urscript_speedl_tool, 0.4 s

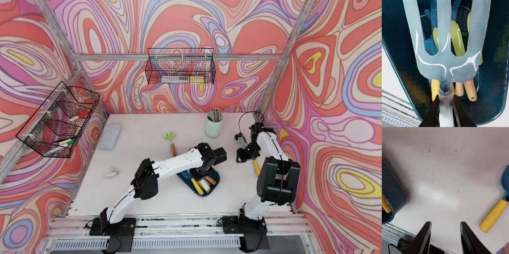R 271 785 419, -20 98 4, 92 18 34, 42. L 42 806 336, -9 99 8, 84 4 55, 20. Camera 899, 0 77 64, 100 0 0

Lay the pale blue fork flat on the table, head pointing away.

speedl(in_tool([0.016, -0.138, 0.017, -0.02, -0.09, -0.45]), a=5) # right
rq_move(143) # right
speedl(in_tool([0.059, -0.045, -0.067, -0.09, -0.02, 0.11]), a=5) # left
rq_move(237) # left
